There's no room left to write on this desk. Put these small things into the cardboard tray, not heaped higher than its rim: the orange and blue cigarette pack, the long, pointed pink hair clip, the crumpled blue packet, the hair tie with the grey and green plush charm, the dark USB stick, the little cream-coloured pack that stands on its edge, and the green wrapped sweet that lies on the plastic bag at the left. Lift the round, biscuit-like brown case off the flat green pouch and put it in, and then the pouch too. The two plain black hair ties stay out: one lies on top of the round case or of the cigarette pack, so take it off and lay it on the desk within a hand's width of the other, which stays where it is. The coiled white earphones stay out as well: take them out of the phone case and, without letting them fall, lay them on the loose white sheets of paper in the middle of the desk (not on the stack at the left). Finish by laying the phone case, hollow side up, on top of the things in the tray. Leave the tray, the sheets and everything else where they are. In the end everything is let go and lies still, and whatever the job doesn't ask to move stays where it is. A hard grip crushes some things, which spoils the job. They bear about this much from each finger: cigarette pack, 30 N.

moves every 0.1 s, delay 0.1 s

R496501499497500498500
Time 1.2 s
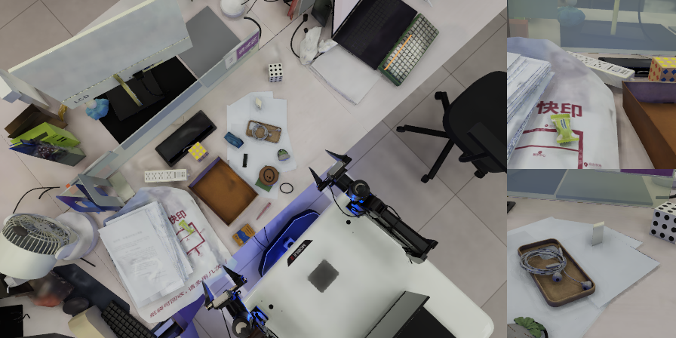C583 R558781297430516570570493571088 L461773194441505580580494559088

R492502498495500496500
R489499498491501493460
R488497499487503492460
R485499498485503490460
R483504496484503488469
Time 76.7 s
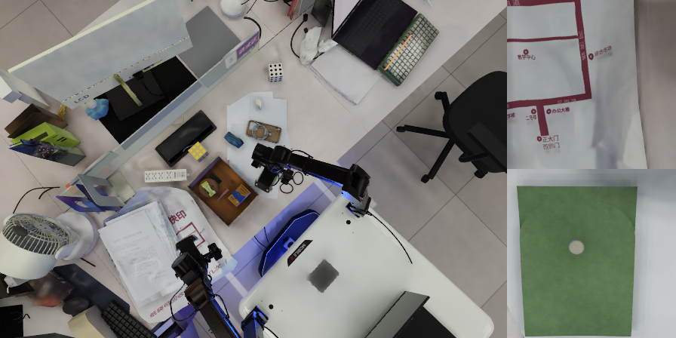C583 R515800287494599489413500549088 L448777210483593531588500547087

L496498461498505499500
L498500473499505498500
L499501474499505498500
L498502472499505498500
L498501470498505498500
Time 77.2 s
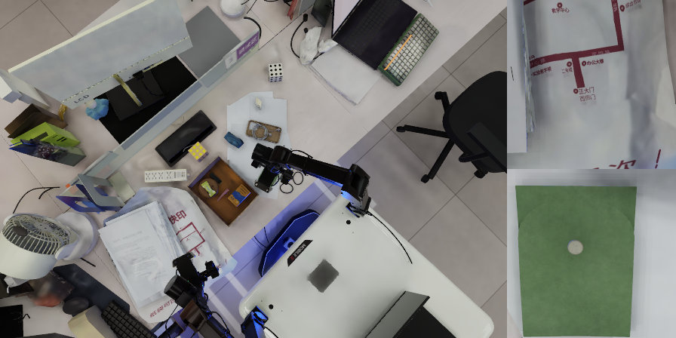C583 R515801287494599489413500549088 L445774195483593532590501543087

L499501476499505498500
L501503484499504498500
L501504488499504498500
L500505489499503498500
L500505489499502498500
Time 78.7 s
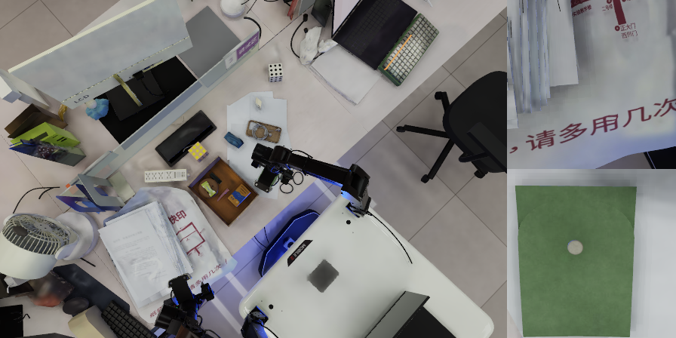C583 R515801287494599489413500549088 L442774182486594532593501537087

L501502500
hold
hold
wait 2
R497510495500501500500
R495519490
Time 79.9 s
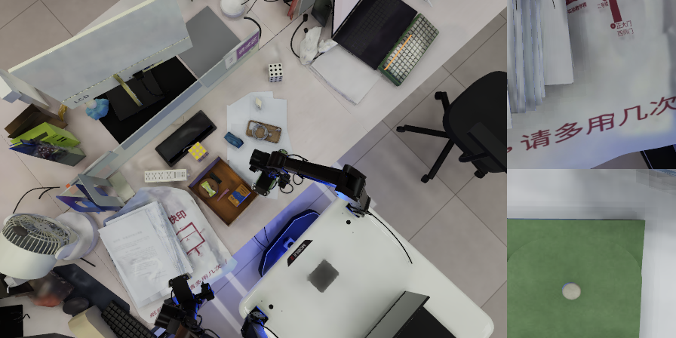C583 R513809283494599489413500549088 L442775182487594532593500537087

R498511497
R499507498
R500507498
R501508499
R501509499
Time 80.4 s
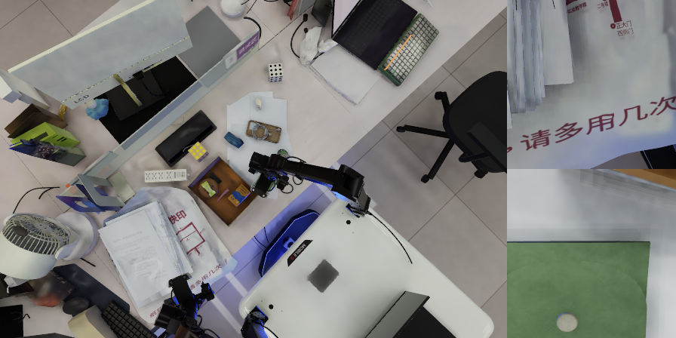C583 R512812282493599489413499549088 L442775182487594532593500537087

R501509499
R501506499
R501504499499501499494
R501502499499501499494
R501501499499501500488
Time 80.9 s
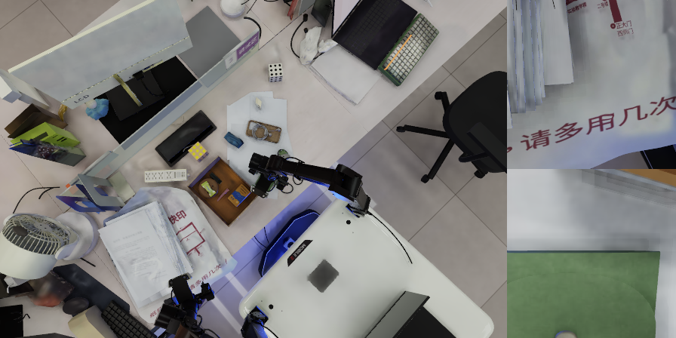C583 R512815282494599489413500549084 L442775182487594532593500537087

R501500499500501500488
R501500499500501500488
R500500500500501500488
R500500500500500500488
R500500500500500500488
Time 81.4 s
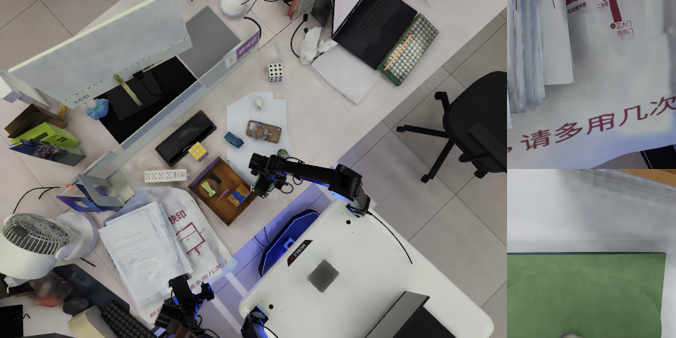C583 R512815282494599489413500550068 L442775182487594532593500537087

R500500500500500500494
R500500500500500500494
R500500500500500500494
R500500500500500500504
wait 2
R502490499
R504480499
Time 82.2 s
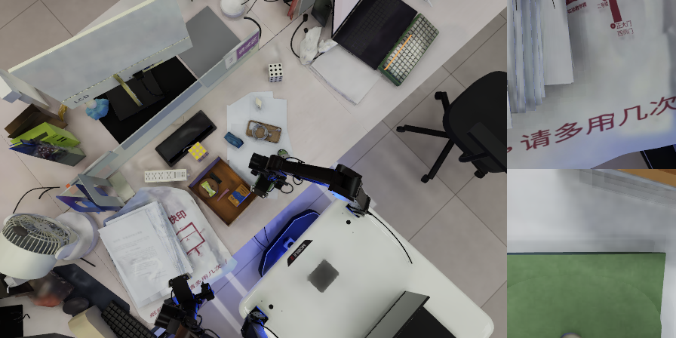C583 R512815282494599489413500550068 L442775182487594532593500537087

R503462496500502500500
R501451494500504500500
R489450487499507499500
R479454482499509498500
R474466480498509498500
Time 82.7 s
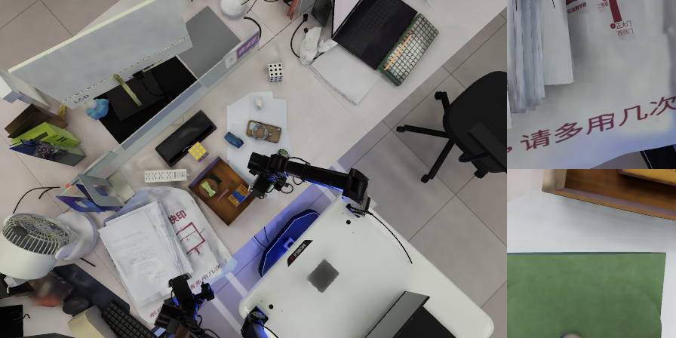C583 R507794278490599490417498556068 L442775182487594532593500537087

R476478482498509497500
R477484485499508497500
R474490483499508497500
R471495483499508498500
R472499483499507498500
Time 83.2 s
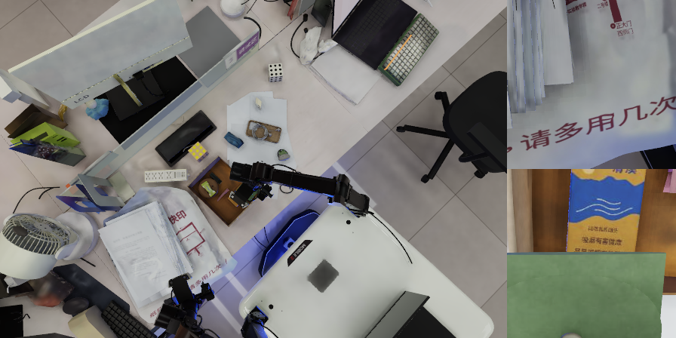C583 R492787270490599489424500565068 L442775182487594532593500537087

R477511487499505498500
R481523489500503498500
R483528491500503498500
R487525495
R493520499
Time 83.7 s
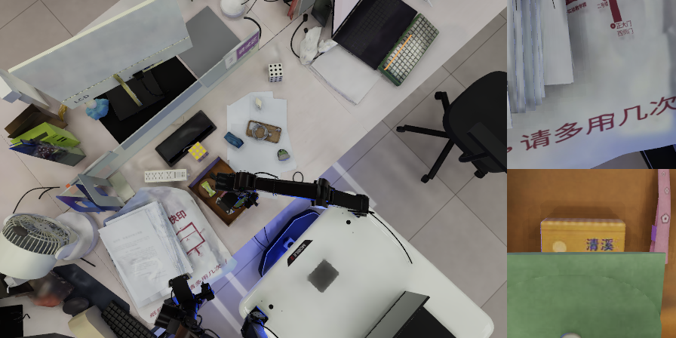C583 R484795265492599489427502569068 L442775182487594532593500537087

R497518501
R498515501
R498511501
R498506502
R498504502
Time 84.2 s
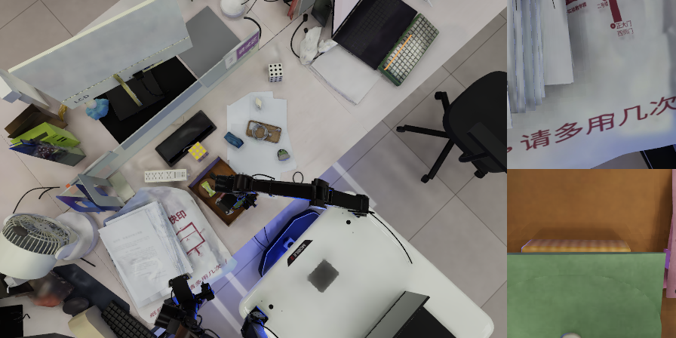C583 R483804264493599489428502569068 L442775182487594532593500537087

R499504502
R500505501
R500506502
R499505502
R498501502
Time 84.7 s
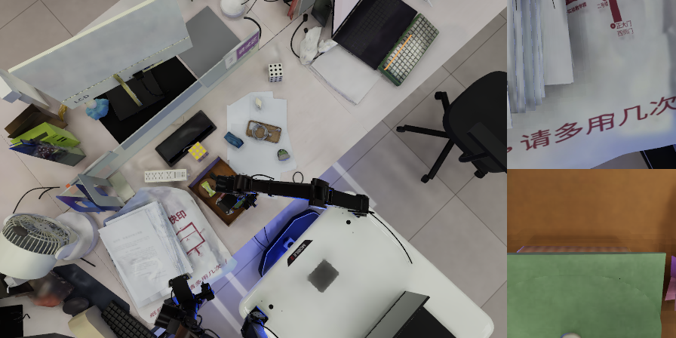C583 R483807264492599489428502569068 L442775182487594532593500537087

R499499501
R500498501
R500498501
R500498501
R500498501
R500498501
R500498501
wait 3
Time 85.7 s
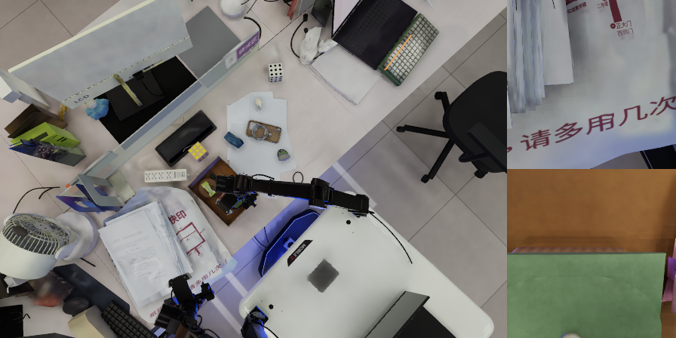C583 R482807265492599489428502569068 L442775182487594532593500537087

hold
R500500500500500500514
R500500500500500500509
R500500500500500500505
hold
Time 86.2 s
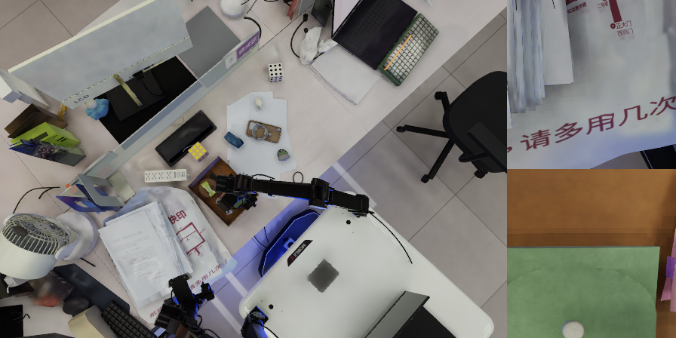C583 R482807265492599489428502569077 L442775182487594532593500537087

hold
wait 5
R505485505
R510470511
R513467520501507500494
R514476529502513500494
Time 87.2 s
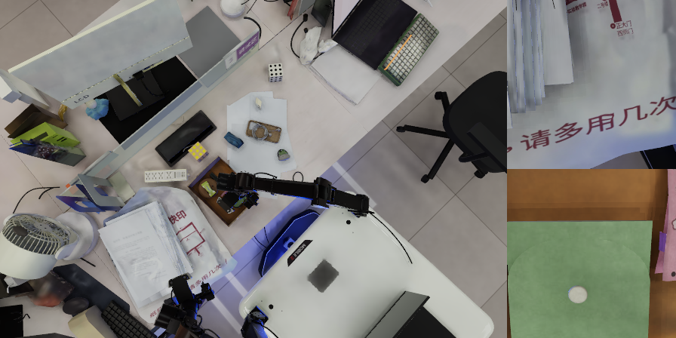C583 R484801267491599489429501570076 L442775182487594532593500537087

R514487534503518499488
R514492535503520499488
R512494536502522500488
R511494536502522502488
R509496537503522502488
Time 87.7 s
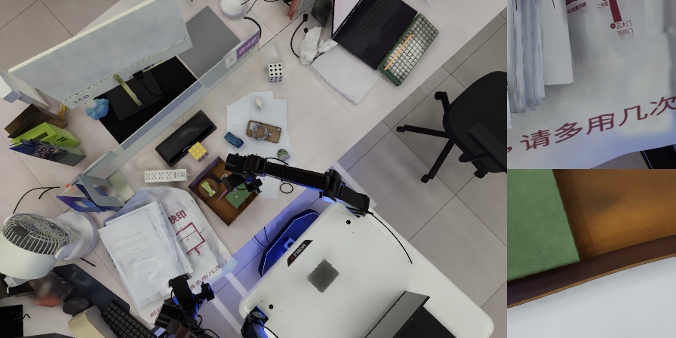C583 R491794283489599496452498588057 L442775182487594532593500537087

R508497538503522502490
R508499538502522503495
R509499538502522503500
R508499538502522504500
R508499539503522504500
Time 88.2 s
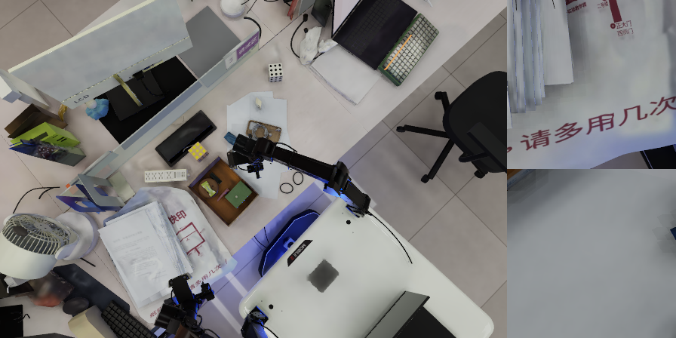C583 R495793301486599504485494599045 L442775182487594532593500537087

R508500538502522505500
R507500539502522505500
R507501539502521505500
R506502539502521506500
R506504540502522506500
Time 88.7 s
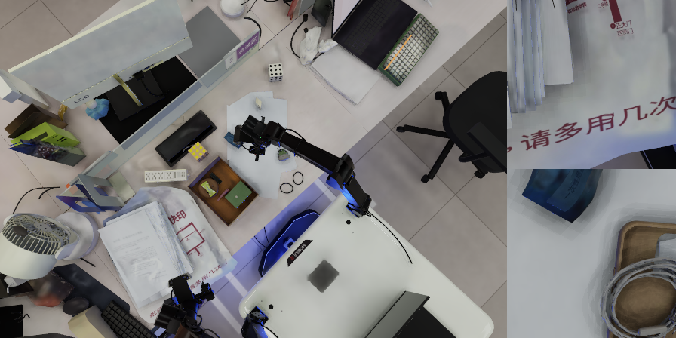C583 R500792320481597514522491597045 L442775182487594532593500537087

R506505540501522506500
R507506539501521506500
R506505540501521507500
R505504540501521507500
R505505537501519507500
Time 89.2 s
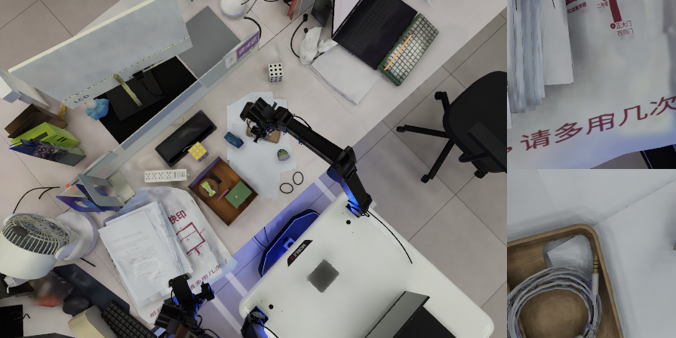C583 R504794337478595521551493586045 L442775182487594532593500537087

R503504525501514505500
R501504521501512505500
R500504519501511505500
R500504519501510505500
R501503518500509504500
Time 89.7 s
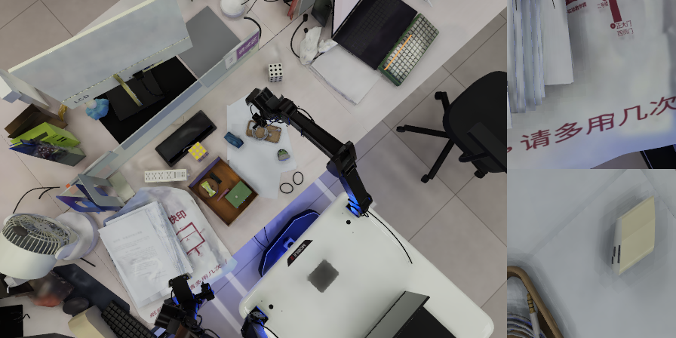C583 R506795347476593526568497573045 L442775182487594532593500537087

R499502513500506503500
R499503509500505502500
R499504508500504502500
R499504509500504502500
R499503511501504503500
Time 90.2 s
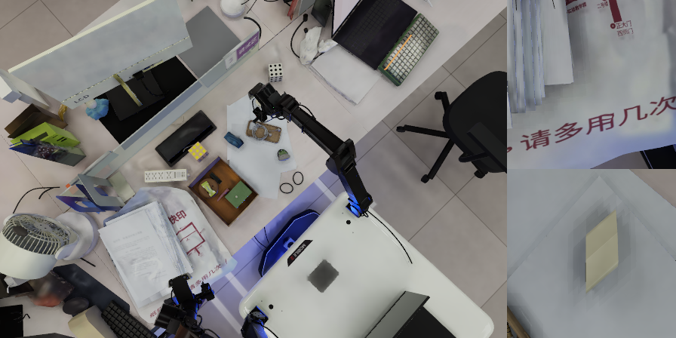C583 R507795352476593528575499567045 L442775182487594532593500537087

R499503511501505503500
R498503508500503502500
R498503504
R498503501
R498503501
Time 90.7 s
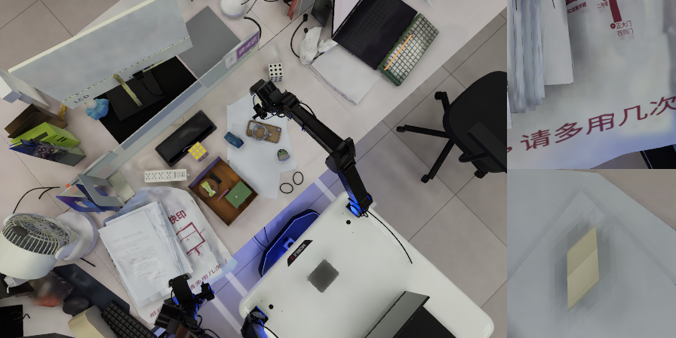C583 R508795355475592530577500563045 L442775182487594532593500537087

R498503501
R498503501
R499502500
hold
hold
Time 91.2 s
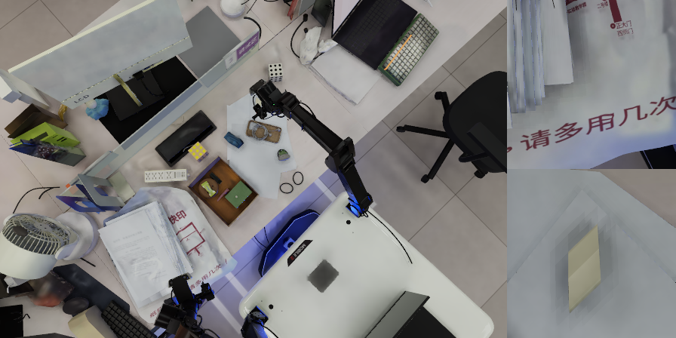C583 R507796355475592530578501563045 L442775182487594532593500537087

hold
R495510509501500501500
R491519516501499501500
R493516513
R495514509
R494512508
R494516508
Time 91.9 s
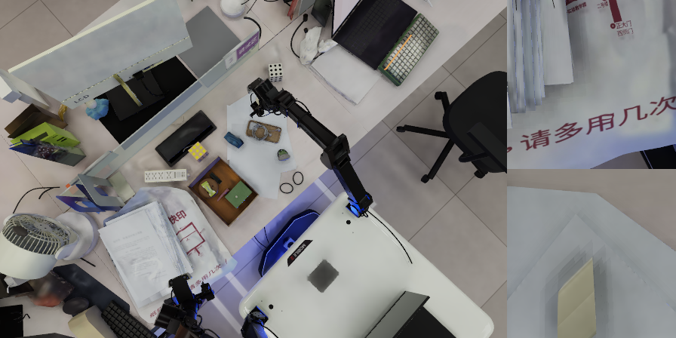C583 R504803360474592530578501563045 L442775182487594532593500537087

R495514506
R496509506
R497505505
R498505504
R498505503
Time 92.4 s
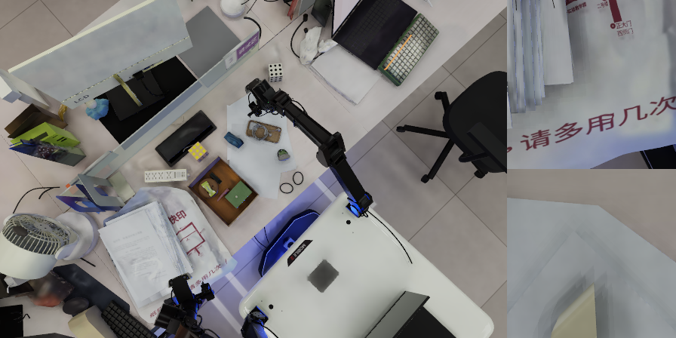C583 R503809362474592530578501563045 L442775182487594532593500537087

R497505504
R497506504
R498506503
R499503502501499500495
R499500502501499500495
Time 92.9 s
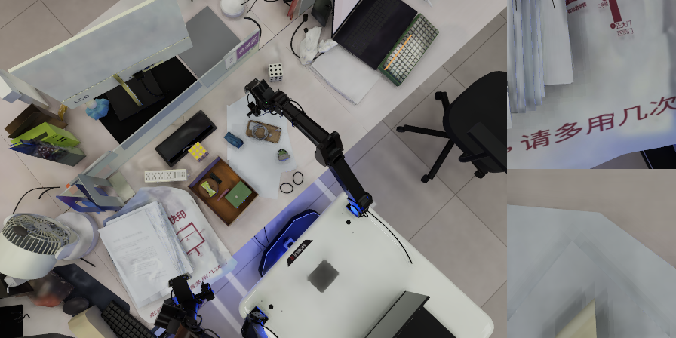C583 R502812363474592530578501563044 L442775182487594532593500537087

R500499501501499500492
R500499500501499500492
R500499500501500500492
R500497501501500500492
R500496501501500500492
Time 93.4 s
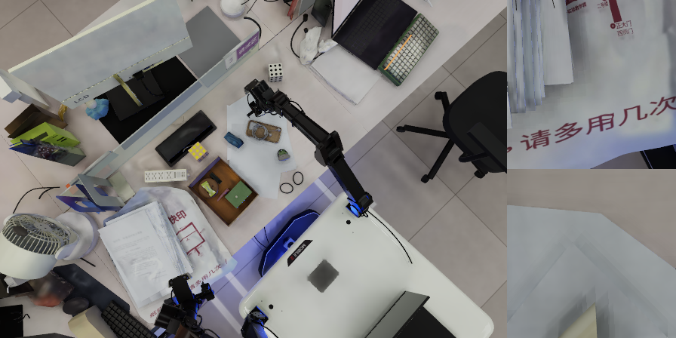C583 R502813363474592530577501563031 L442775182487594532593500537087

R500496501501500500492
R500496501500500500492
R500497501500500500492
R501500500500500500492
R501503498499500499492
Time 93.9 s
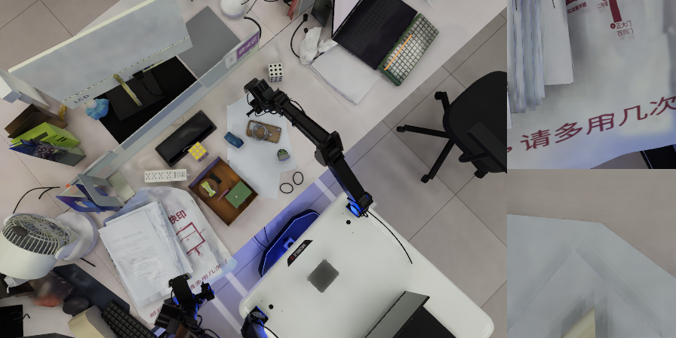C583 R501811364473591531577501564018 L442775182487594532593500537087

R501502499499500499493
R501502499499500499494
R500503500
R500503500
hold
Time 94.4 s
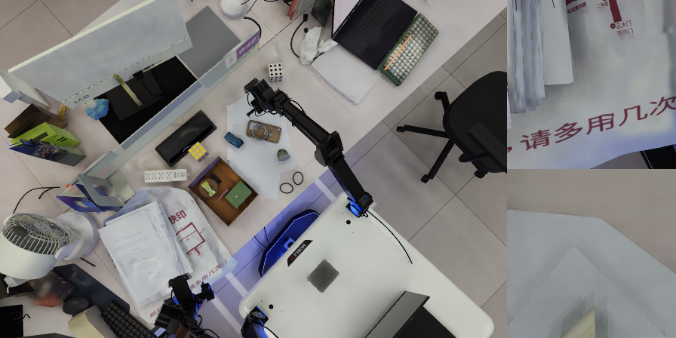C583 R501811363474592530577501564012 L442775182487594532593500537087

R500502500500500500506
hold
hold
hold
hold
hold
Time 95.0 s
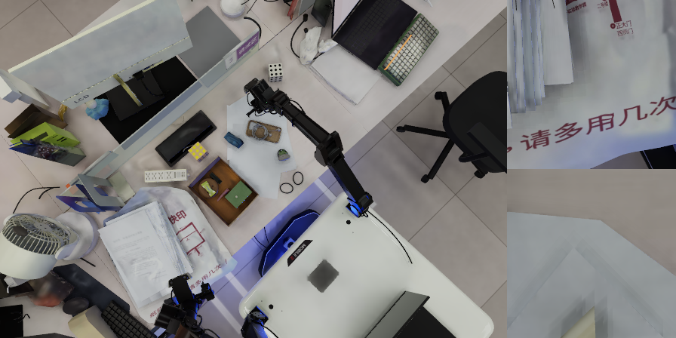C583 R501812363474591531577501564012 L442775182487594532593500537087

hold
hold
R503490496
R505480493
R502470480
R495462471501499501500
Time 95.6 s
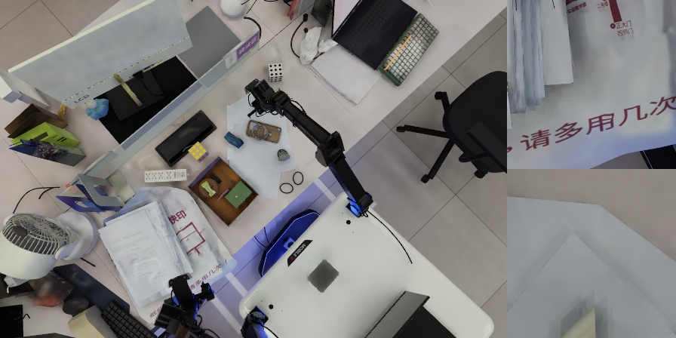C583 R504809361476593529577501563012 L442775182487594532593500537087

R488465467501493500500
R486472466500487498500
R489481467499484496500
R489481466498481496500
R488479466499480497500
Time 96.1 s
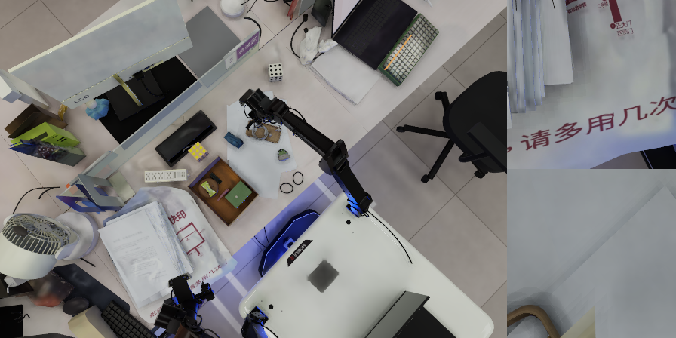C583 R499799346475594524566498575012 L442775182487594532593500537087

R486479465499480498500
R485481464499479499500
R486482465498479499500
R486482465498479499500
R486483464499480500500
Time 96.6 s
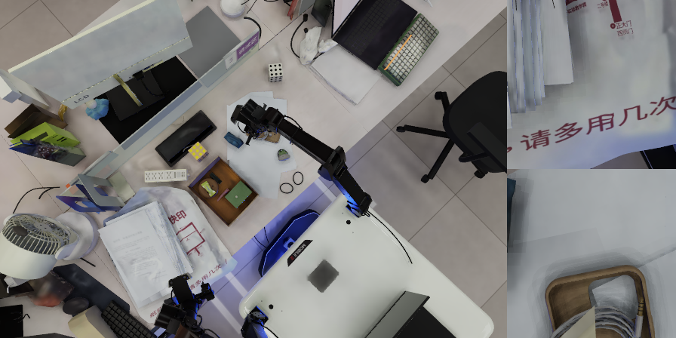C583 R493793329474596513537498593012 L442775182487594532593500537087

R486487463498479500500
R486487463498479500500
R486487463498479501500
R486491463498479501500
R486492462497479501500
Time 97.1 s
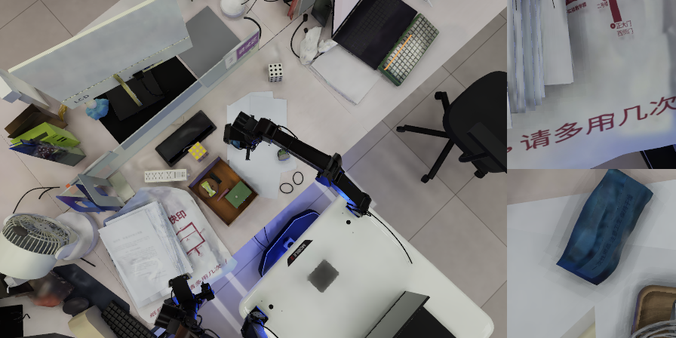C583 R488789314474596503509499600012 L442775182487594532593500537087

R485492463497479502500
R486494462497479502500
R486495462498479502500
R485496462498480503500
R485497462497480504500
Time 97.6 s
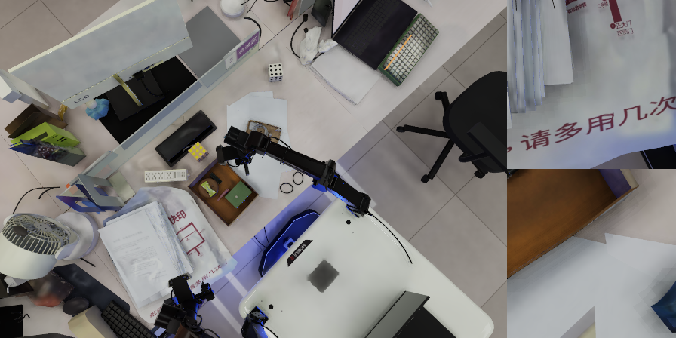C583 R482787297473596492477502597012 L442775182487594532593500537087

R485500462497479504500
R485501463497479504500
R486508465497479505500
R488514467497480506500
R491522480497481507500
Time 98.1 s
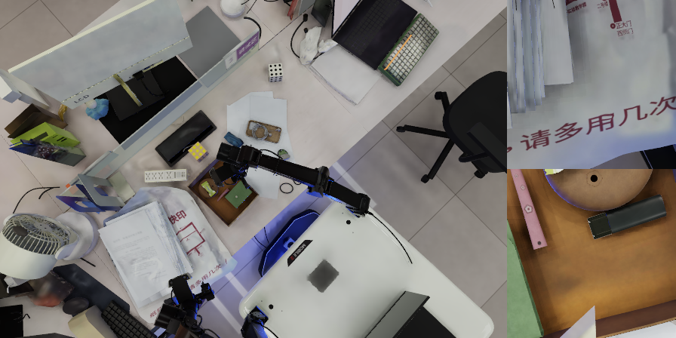C583 R476793280475594479445504583012 L442775182487594532593500537087

R492519490498482508500
R493511496498487508500
R495509499499491506500
R496510498498494505500
R496508498498496504500
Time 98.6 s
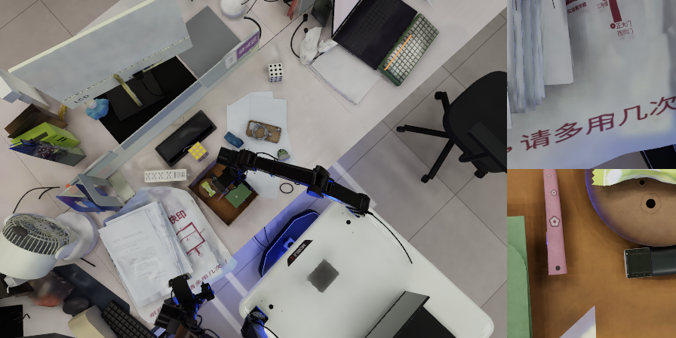C583 R475803278474593473431502572012 L442775182487594532593500537087

R495505497498497504500
R495503498499498503500
R497504498
R497504498
R498505497
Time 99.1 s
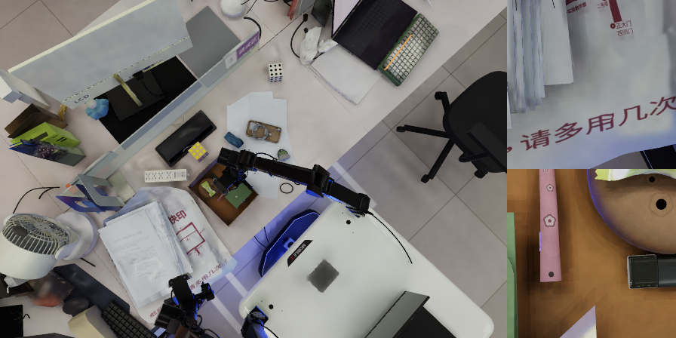C583 R474807278473592472429501570012 L442775182487594532593500537087

R497505498
R498503498
R497499498
R498497498
R497497498
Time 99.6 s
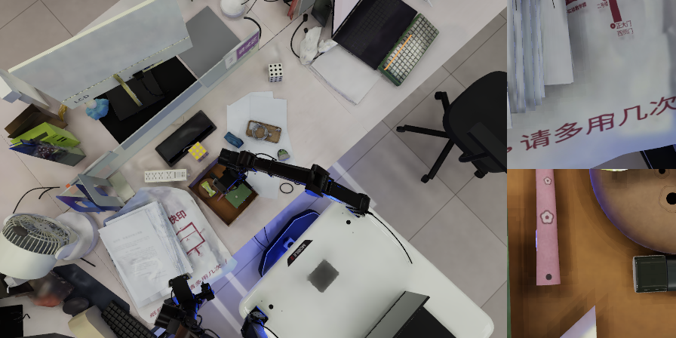C583 R474810278473592472429501570012 L442775182487594532593500537087

R497497498
R498496498
R498496498
R498497499
R498498499
R499499499
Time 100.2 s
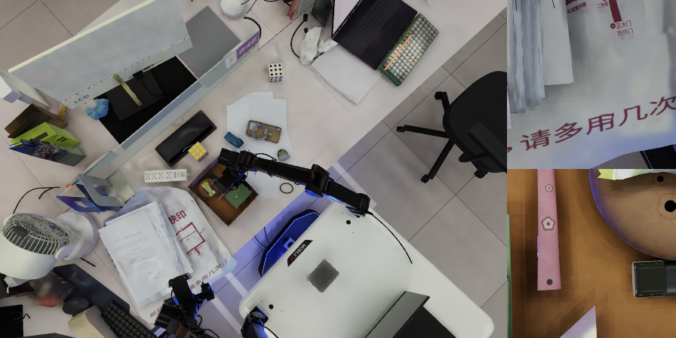C583 R474809278472592471428501570012 L442775182487594532593500537087

hold
hold
R500500500500500500516
R500500500500500500516
R500500500500500500510
hold
